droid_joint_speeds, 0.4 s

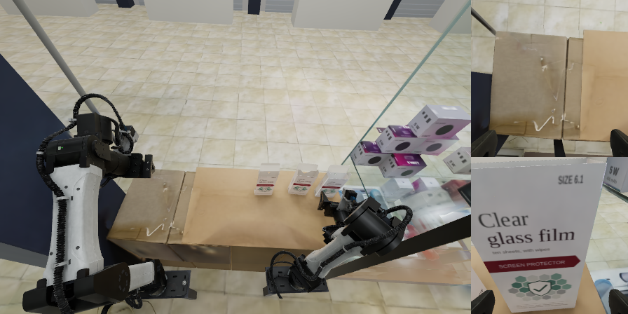R joints -56 108 16 76 -47 -10, 287 -452 73, 97 -15 -19, -16 -99 -3, 94. L joints 12 78 98 -83 7 11, 281 279 305, 47 -2 -88, -3 -100 1, 94. Camera -73 -13 803, 62 -3 -78, -3 -100 1

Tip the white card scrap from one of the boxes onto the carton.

[0.00, 0.04, 0.00, 0.04, 0.00, 0.02, 0.00, 0.00, 0.00, 0.00, 0.00, 0.00, 0.00, 0.00]
